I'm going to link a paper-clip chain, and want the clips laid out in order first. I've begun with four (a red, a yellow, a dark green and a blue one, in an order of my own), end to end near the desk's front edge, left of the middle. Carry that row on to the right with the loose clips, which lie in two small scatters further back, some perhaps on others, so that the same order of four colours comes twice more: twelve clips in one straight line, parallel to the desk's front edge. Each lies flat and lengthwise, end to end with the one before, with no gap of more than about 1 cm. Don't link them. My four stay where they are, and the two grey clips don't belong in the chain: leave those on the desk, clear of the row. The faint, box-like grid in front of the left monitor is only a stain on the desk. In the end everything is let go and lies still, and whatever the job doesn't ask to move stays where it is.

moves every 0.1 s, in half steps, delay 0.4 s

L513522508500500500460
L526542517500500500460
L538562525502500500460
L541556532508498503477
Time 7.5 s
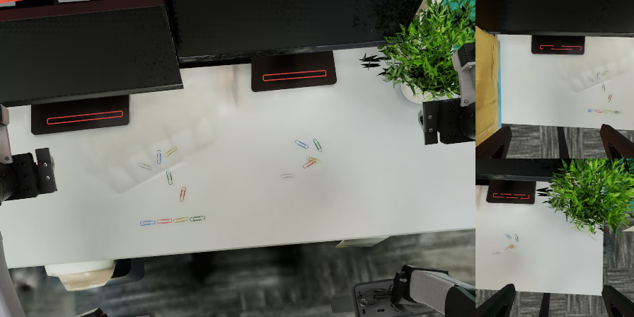C572 R586701336495588547599499512092 L409701313494588548599498515092

L535544534511496504486
L532540538513494504500
L532544540513494504500
L534550540513494504500
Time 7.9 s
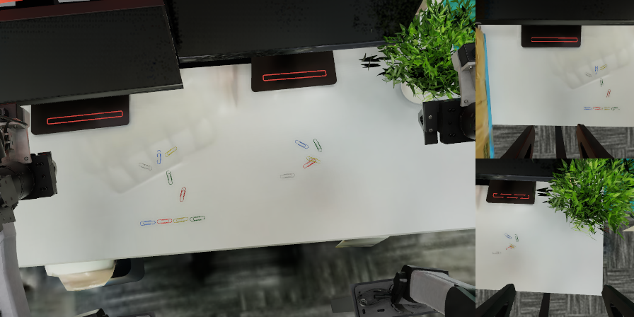C572 R586701336495588547599499512092 L414711314498590543599497512039

L535550543515494505500
L535548545515494505500
L534546547515494505500
L534548547516496503500
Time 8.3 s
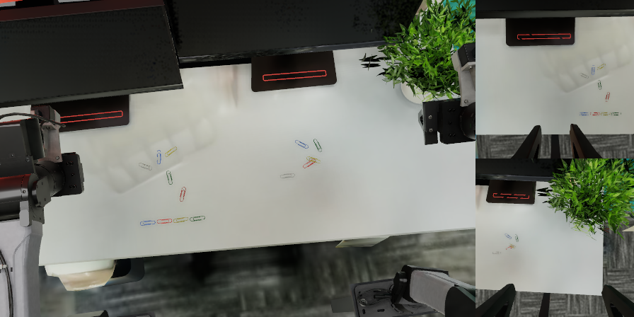C572 R586701336495588547599499512092 L421722318498591542599497510031

L534556549512496502500
L536562549510496502500
L538564549510496504500
L540562548510496504500
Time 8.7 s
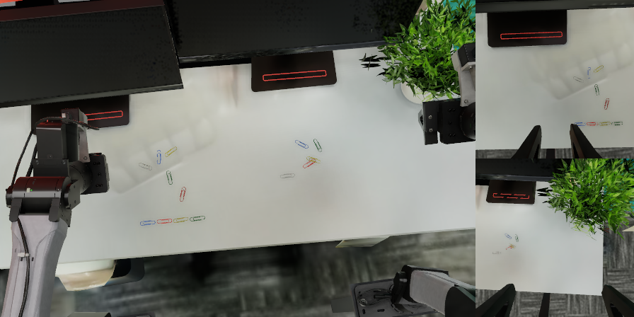C572 R586701336495588547599499512092 L429733322498590544600498508031

L540562548510496502500
L538562549510496502500
L538564547510494502500
L539564545512496502500
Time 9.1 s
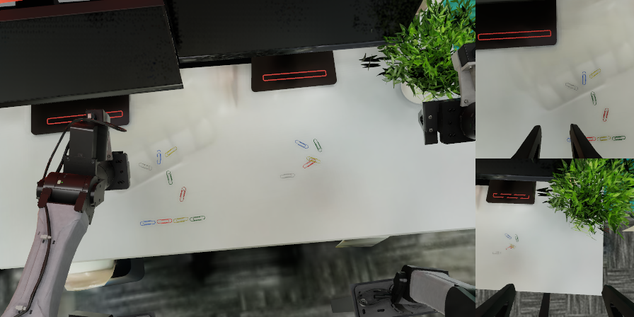C572 R586701336495588547599499512092 L435744326498590544600498507031

L539564543512496502500
L533558542510494502500
L530550540510494502500
L524540535510494502500
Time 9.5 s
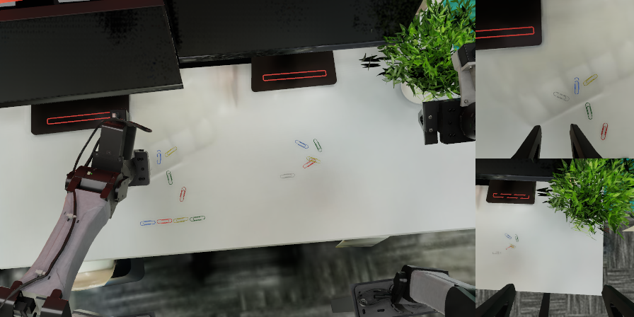C572 R586701336495588547599499512092 L442756331499590544600499505031

L516526525510494502500
L511522520508494501500
L505522515506496501500
L506526513
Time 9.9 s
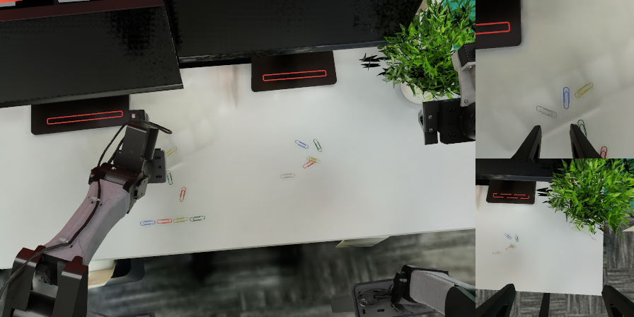C572 R586701336495588547599499512092 L448766336499589545600499505031

L505528509
L507526507
L507524507
L505522507
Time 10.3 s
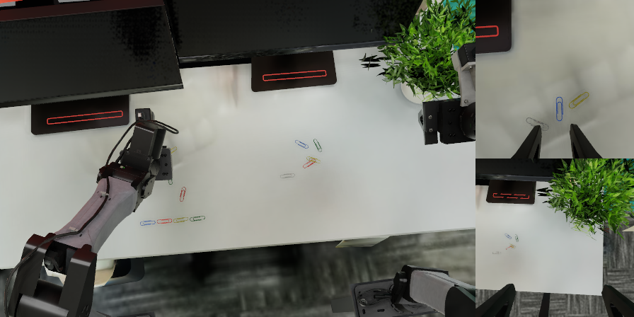C572 R586701336495588547599499512092 L450769338499588547600498505031

L503520505
L501516504
L500512502
L498510502
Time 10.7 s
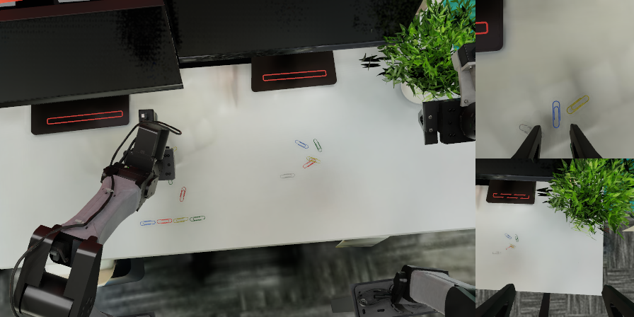C572 R586701336495588547599499512092 L452772339499588548600498505031

L498508500
L498510500
L498510500
L498508500
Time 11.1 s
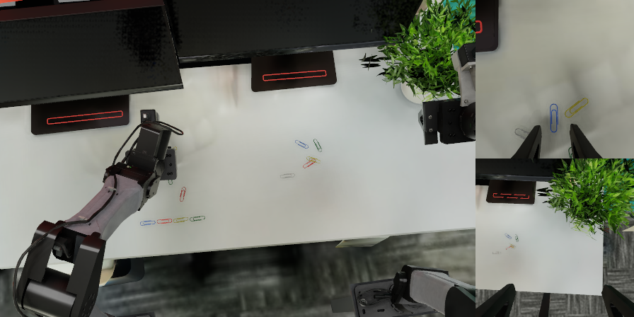C572 R586701336495588547599499512092 L452774340500588548600498505031

L496504499
L498500500
hold
hold
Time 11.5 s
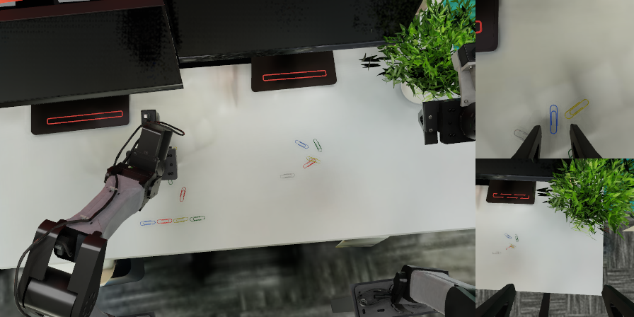C572 R586701336495588547599499512092 L452774340499588548600498506031

hold
hold
L500508498
L499514494
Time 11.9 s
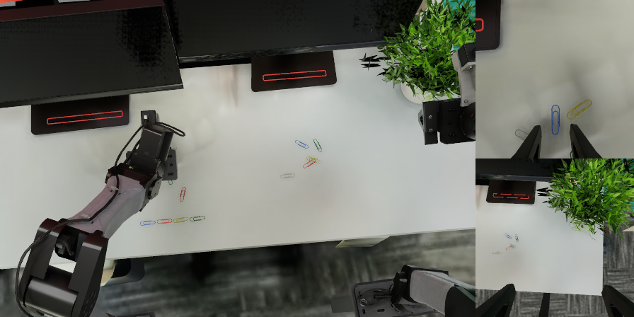C572 R586701336495588547599499512092 L452775340497588548600499507031

L499520494
L500522498
L502518502
L501514504
L502510502
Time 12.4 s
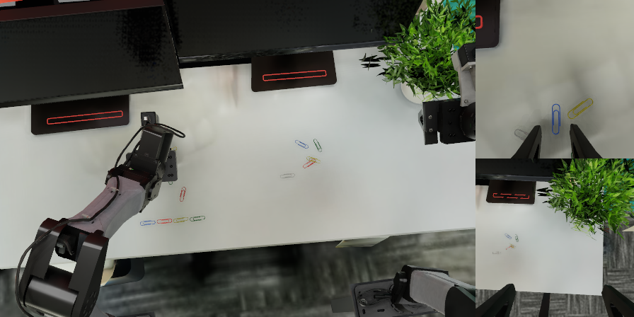C572 R586701336495588547599499512092 L452776339497588548600499507031

L500510500
L501510496
L499510496
L499510494
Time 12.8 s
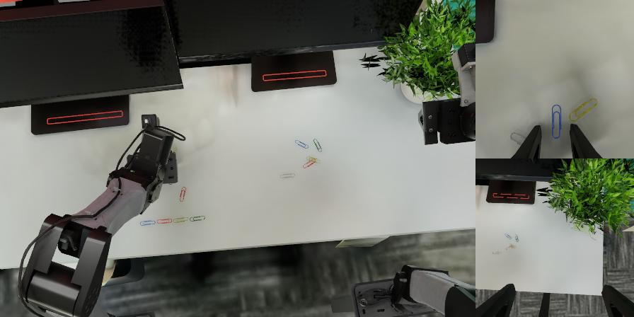C572 R586701336495588547599499512092 L452778339497587549600499507031

L499510494
L499510494
L499510494
L499508494
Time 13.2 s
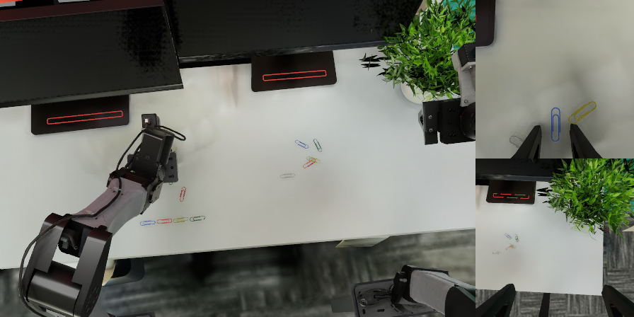C572 R586701336495588547599499512092 L452778340497587550600499507031

L499508492
L499508492496500501470
L499508492496500501470
L501508492496500499488
L504508490494502499493
L505500497494502499493
L506492503496502499493
